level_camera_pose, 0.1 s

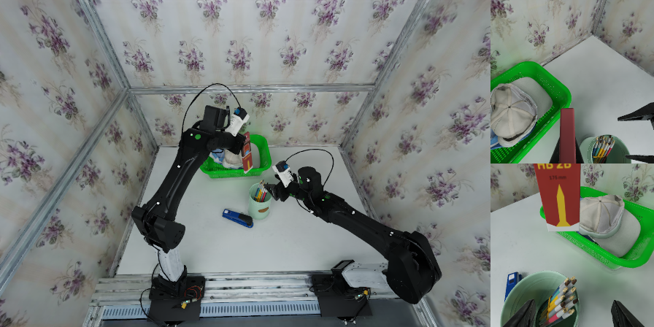R 115 672 463, -66 43 62, 69 2 72, 66. L 1 524 545, 61 57 55, 73 -13 -67, 3. Camera 888, 1 77 64, 100 -1 0
R529668366434543562569502572066 L500631386561557555573487433003

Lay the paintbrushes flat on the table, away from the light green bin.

R530669364437546562570501571066 L496632386556559559575495434000
